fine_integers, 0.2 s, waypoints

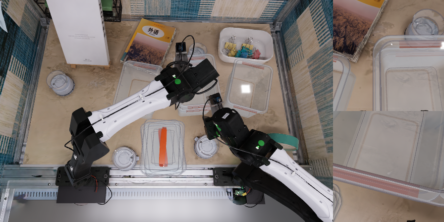R 205 -170 155, 61 23 -76, 36 -93 0, 35. L 345 -63 213, 67 -2 -74, 6 -100 8, 44. Camera 1 3 877, 30 -2 -96, 0 -100 3
20464,-17025,15467,-27880,-5208,-10299,3487,34471,-6252,21326,28760,1269,11094,4379

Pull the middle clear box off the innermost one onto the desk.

20467,-17023,15470,-27879,-5207,-10302,3064,34470,-6254,21318,28781,1257,11079,4411
